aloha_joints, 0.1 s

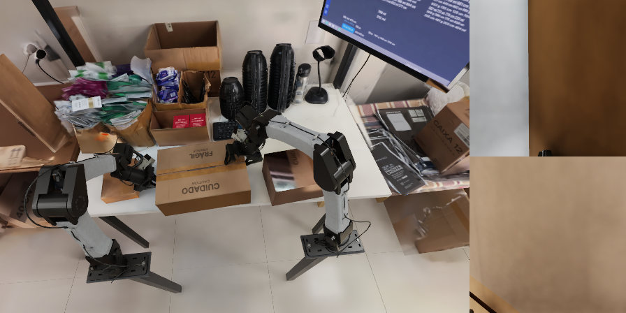R joints 35 114 96 -59 -26 27, 309 -69 126, -9 49 -87, 18 -85 -49, 92. L joints -4 104 56 -38 40 -11, 297 249 35, 0 -65 -76, 9 -76 65, 0. Camera -179 -32 907, 55 -3 -83, -10 -99 -3
[-0.073, 1.814, 0.979, -0.672, 0.706, -0.191, 0.00, 0.618, 1.992, 1.680, -1.025, -0.461, 0.463, 1.00]

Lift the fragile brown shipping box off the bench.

[-0.125, 1.744, 0.895, -0.572, 0.907, -0.263, 0.00, 0.691, 1.864, 1.656, -1.027, -0.505, 0.442, 1.00]
